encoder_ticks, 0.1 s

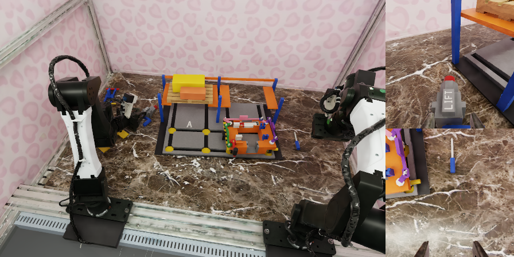R joints -13 62 65 -67 -6 -12, 239 -347 209, 41 -1 -91, -1 -100 1, 41. L joints 13 114 27 72 39 12, 405 290 57, 86 -44 -26, -45 -89 -1, 35. Camera -278 -32 746, 67 10 -74, 15 -99 0
1896,2752,2784,1286,1984,1907,41,2201,3347,2350,2864,2493,2190,35

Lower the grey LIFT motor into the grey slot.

1896,2752,2784,1286,1984,1907,43,2180,3374,2385,2865,2465,2169,36
